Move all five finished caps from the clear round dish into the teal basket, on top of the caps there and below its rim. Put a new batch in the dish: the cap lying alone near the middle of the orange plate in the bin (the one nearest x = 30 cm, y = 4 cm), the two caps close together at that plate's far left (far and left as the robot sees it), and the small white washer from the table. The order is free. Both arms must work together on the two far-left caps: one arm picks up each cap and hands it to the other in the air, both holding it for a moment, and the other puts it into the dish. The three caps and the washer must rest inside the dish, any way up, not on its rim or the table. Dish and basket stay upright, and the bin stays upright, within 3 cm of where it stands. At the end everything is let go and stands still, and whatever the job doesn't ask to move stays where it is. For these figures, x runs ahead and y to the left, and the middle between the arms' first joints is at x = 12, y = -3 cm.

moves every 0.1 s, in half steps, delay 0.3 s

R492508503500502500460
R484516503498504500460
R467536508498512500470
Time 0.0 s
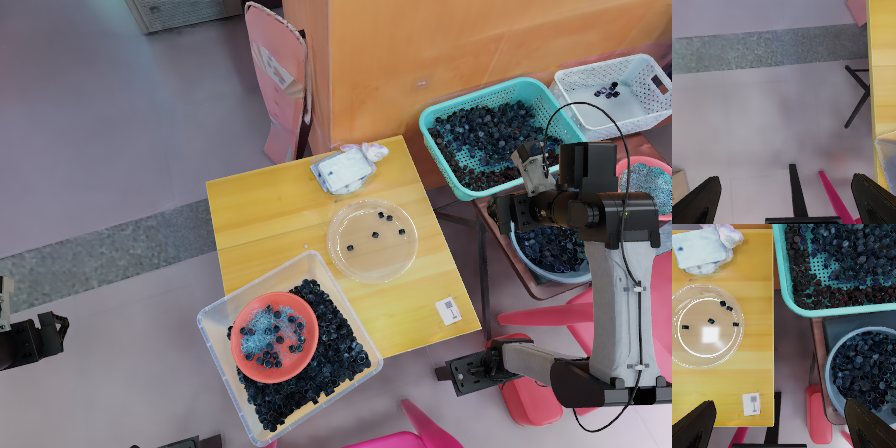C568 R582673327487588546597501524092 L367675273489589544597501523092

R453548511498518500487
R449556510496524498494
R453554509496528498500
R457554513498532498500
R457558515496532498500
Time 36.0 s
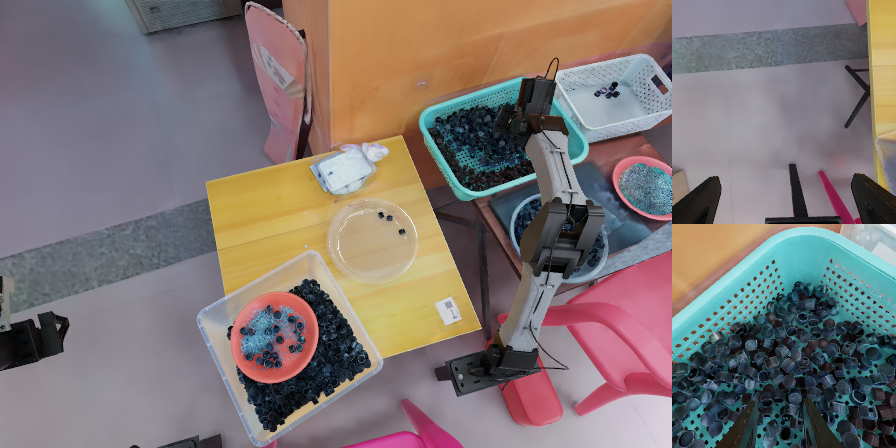C568 R611713403524576560589507455033 L367675273489589544597501523092

R445506436490528503500
R447504436490528503500
R447506436490528503500
R447508436490528503500
R447508436490528501500
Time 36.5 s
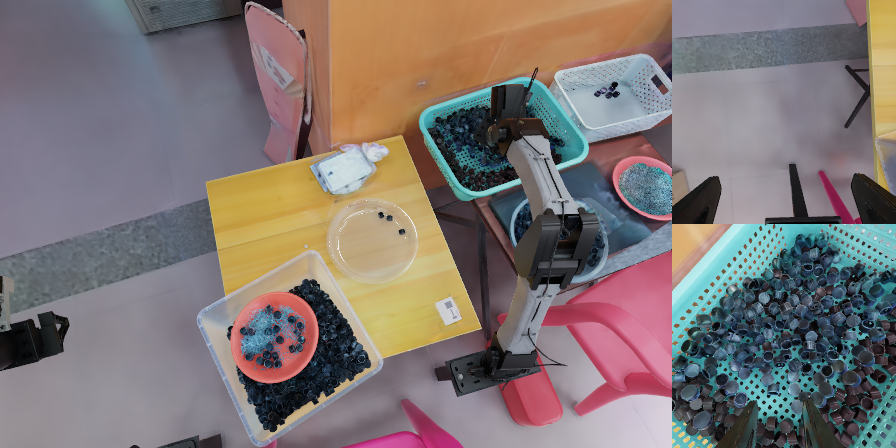C568 R597711391527581552582508444033 L367675273489589544597501523092

R447508438490528501500
R448506440492528501500
R450500443494528500500
R448494446496528500500
R446488450498528500500
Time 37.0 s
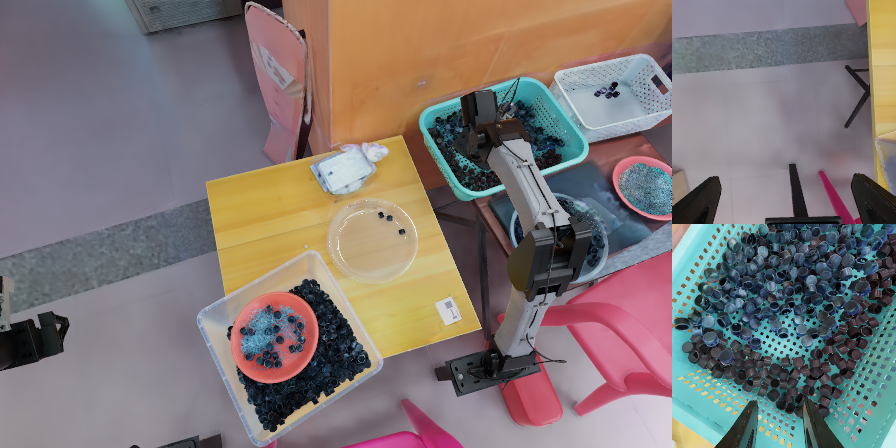C568 R583709379529586542574507434033 L367675273489589544597501523092

R445488456502528502500
R445492456502528502500
R447510456502528500500
R447524458502528500500
R453542457500528500500
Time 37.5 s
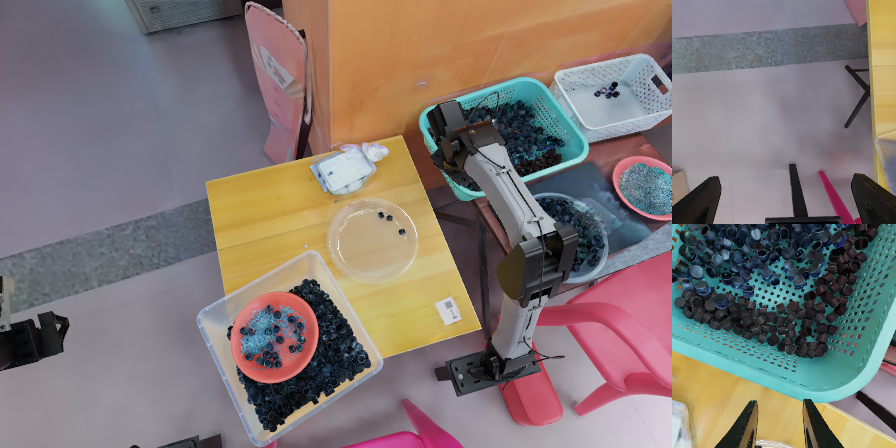C568 R569708366530590532565505424033 L367675273489589544597501523092

R459560455496528498500
R464576450490528497500
R464582448488526497500
R462590447486526497500
R460600445484524497500
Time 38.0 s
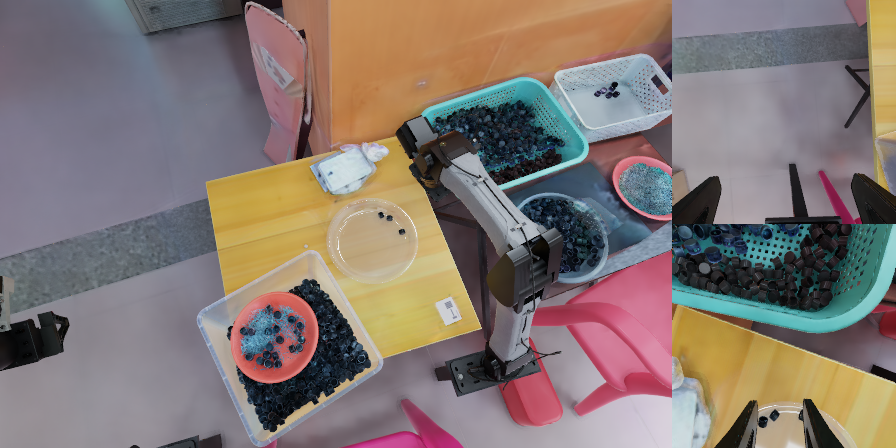C568 R556712359529591530553511416033 L367675273489589544597501523092

R460602449484524497500
R464604450482522495500
R473594460484518495500
R481584465485516493500
R490578471485512493500
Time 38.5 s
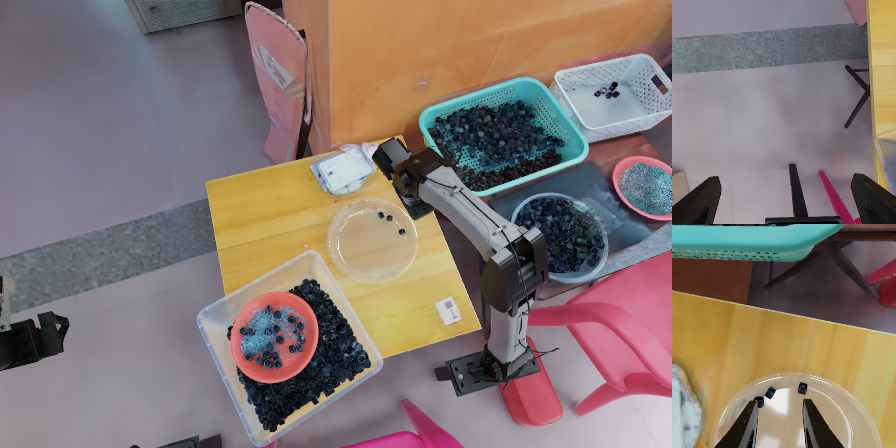C568 R547721350528593523542510410033 L367675273489589544597501523092

R492578471485510491500
R494580470485508491500
R496580472487506489500
R500572474487504489500
R504568476487502487500
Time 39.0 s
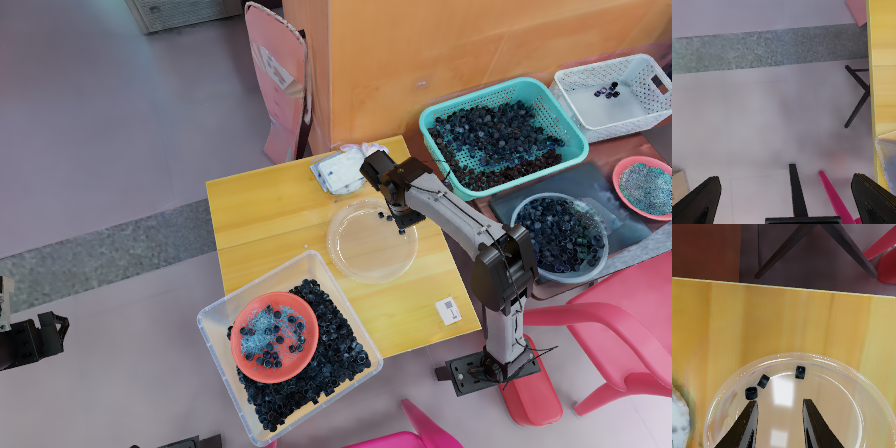C568 R542727347527594519534509406033 L367675273489589544597501523092

R507568479487502487500
R509570479487500487500
R511570479487500487500
R511568479487500485500
R511566479487498485500
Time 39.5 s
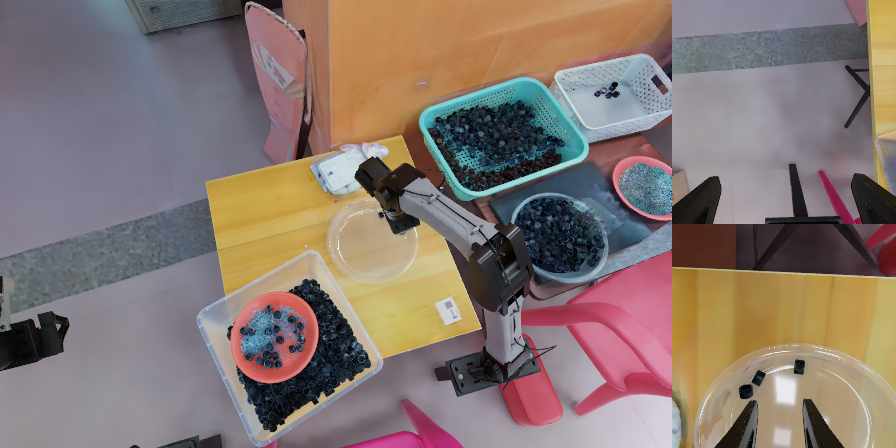C568 R540731346526595519532510406033 L367675273489589544597501523092

R513562479487498485500
R515556481487498485500
R515552481487498487500
R513552483487498487500
R515552483487500487500
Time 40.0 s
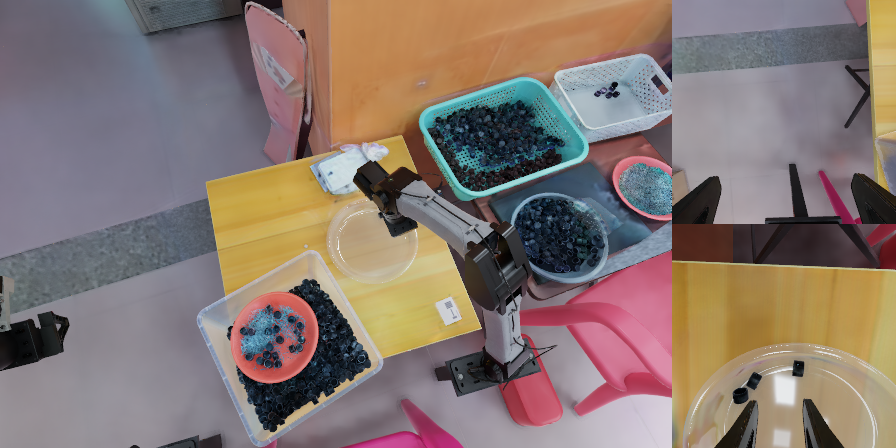C568 R540734345526595518532509406033 L367675273489589544597501523092

R515552483489500487500
R513544485491500487500
R507524491495498492500
R504506498
R504498502
R504496504
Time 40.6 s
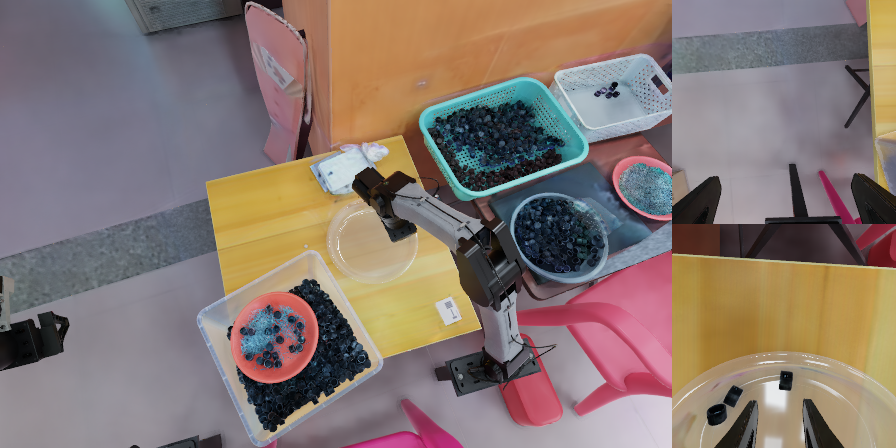C568 R541740342531594512532502405033 L367675273489589544597501523092

R502496504
R500496502
hold
hold
hold
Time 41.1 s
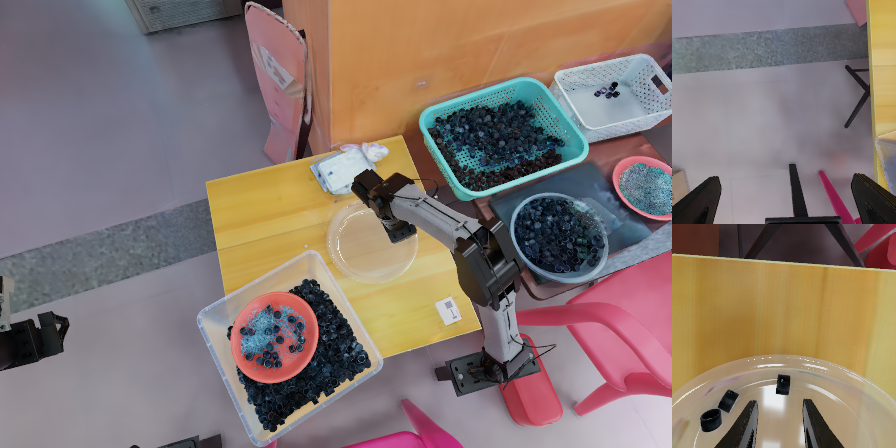C568 R541741343532594513533502405033 L367675273489589544597501523092

R504508498498500500500
R506518496496500500500
R508518495
R506522496
R504524498
R504526496
R504522496
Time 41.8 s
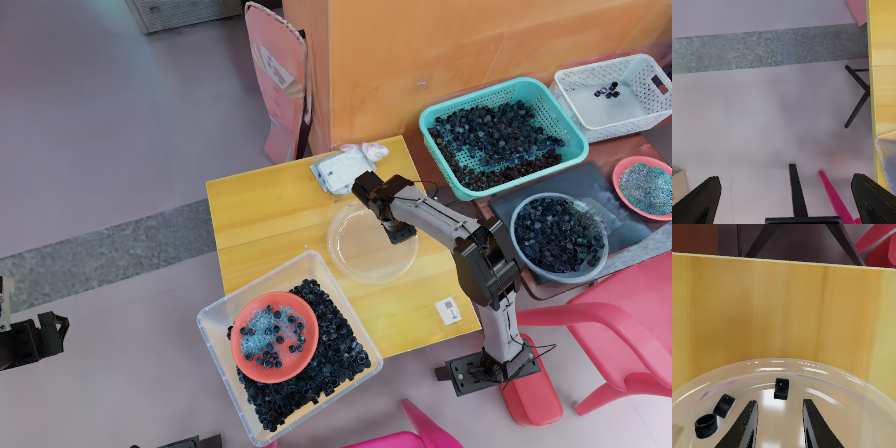C568 R542743342532594513533502405033 L367675273489589544597501523092

R504524496
R504526496
R504526498
R504526498494500498500
R504520498494500500493
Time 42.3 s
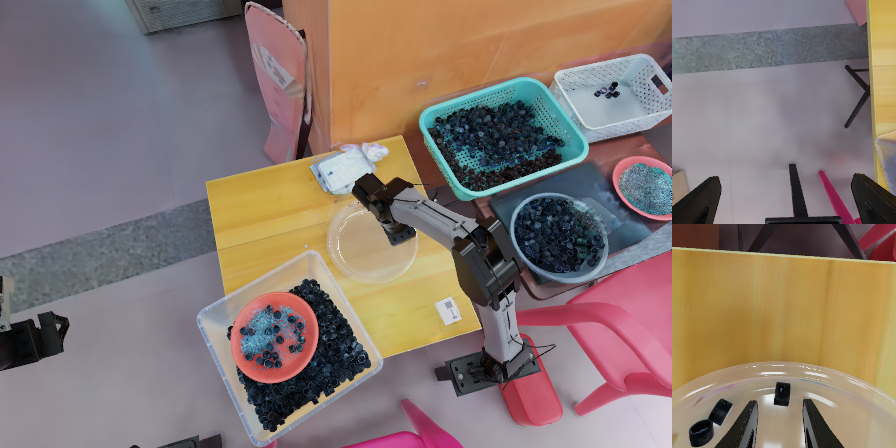C568 R541745343531594514533503405033 L367675273489589544597501523092

R504516498494500500493
R504514496
R502514496
R502514496
R502514496
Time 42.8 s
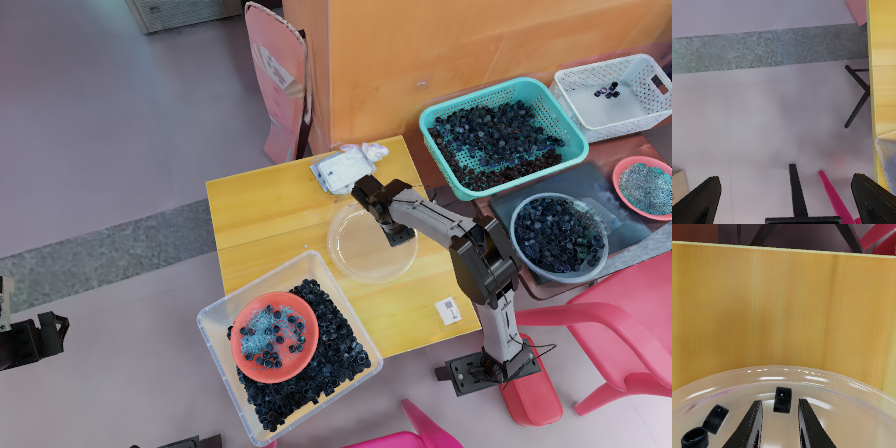C568 R541746343531594514533503406027 L367675273489589544597501523092

R502510496
R500506498
R500502498498500500479
R502500500500500500479
R502498502500500500493
R506508500
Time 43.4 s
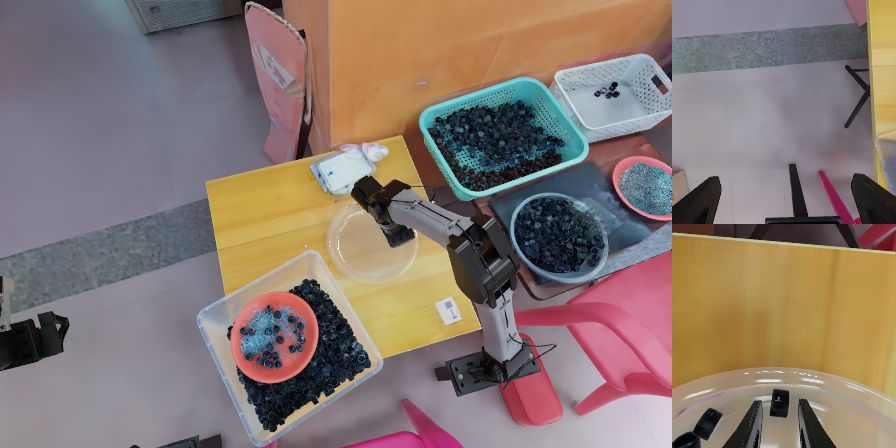C568 R541748342531594512533501406013 L367675273489589544597501523092

R504504500
R504504500
R502504500
R502504500
R502504500
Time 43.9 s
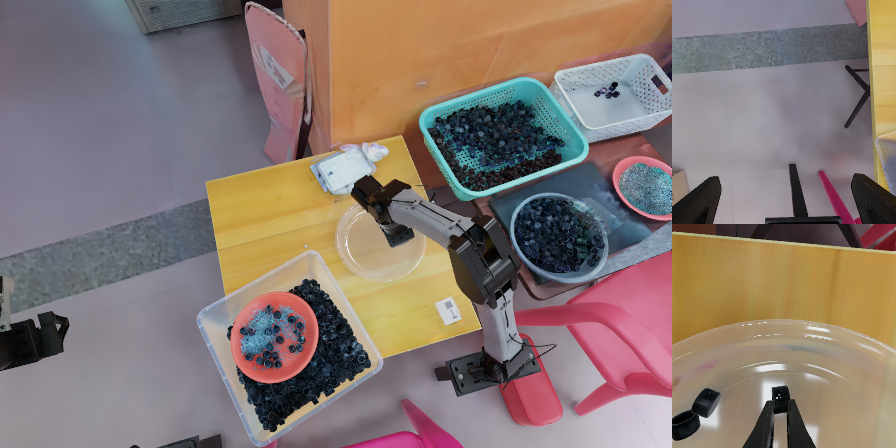C568 R541747342531594512534501406011 L367675273489589544597501523092

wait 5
R500494498
R498486498500498498490
R490444501504488498490
R484400501506480496490
R494364529514472497490
R510340559524468500490
R510364551524472502490
R535366564526472500490
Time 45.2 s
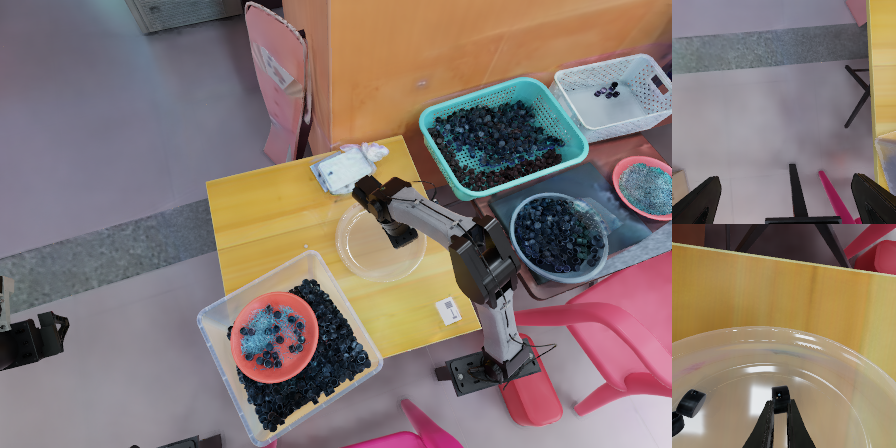C568 R543742340535593508538493408011 L367675273489589544597501523092

R557368570524470496490
R576360581524466494490
R552376560522472498490
R550372557522470496490
R546382553520470497490
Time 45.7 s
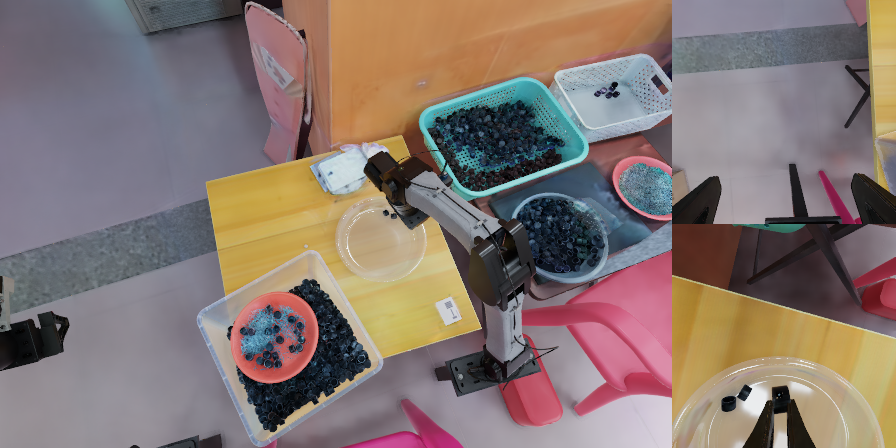C568 R552727351534592519552498415011 L367675273489589544597501523092

R550382555522470494490
R562396558522472494490
R562406558522472494490
R562420560524472494490
R562426560522472494490
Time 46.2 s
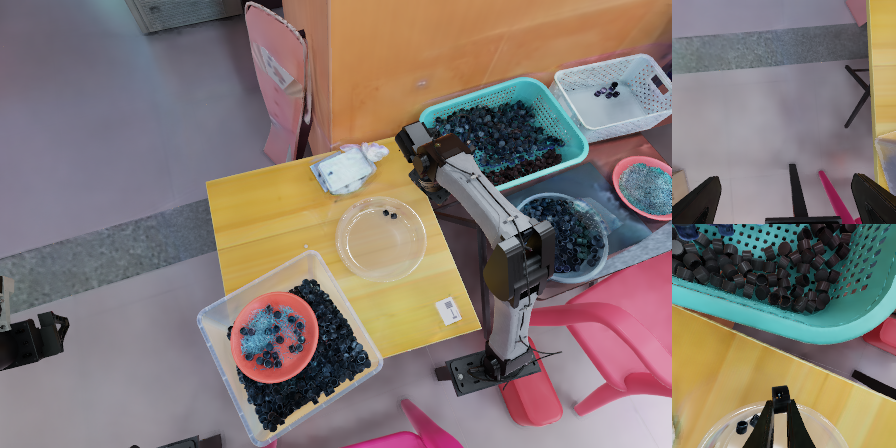C568 R564716362533591526564499423011 L367675273489589544597501523092

R560436552520472495490
R560446548516472495490
R555458544514472495490
R553468542512470495490
R551478542510470495490
